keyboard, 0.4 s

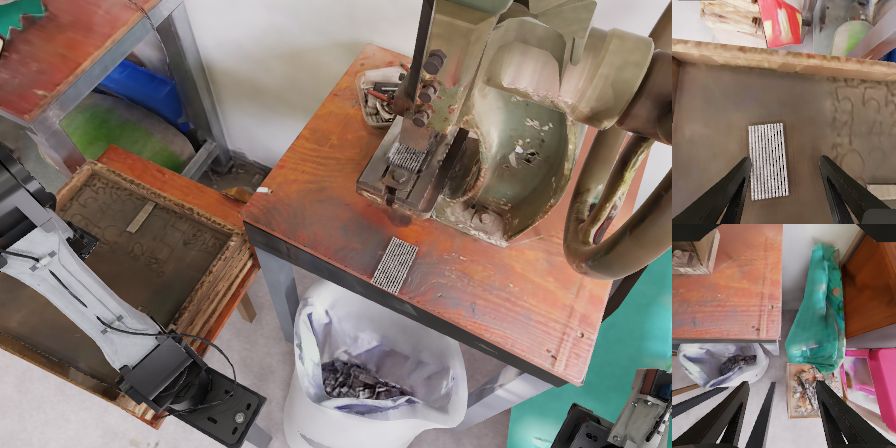R 327 633 68, 33 76 55, 88 -4 -47, 71. L -510 817 375, -47 84 27, 41 -6 91, 72. Camera 726, 0 87 49, 100 0 0

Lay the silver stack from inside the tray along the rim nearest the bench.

R> x1 L> a1 f1
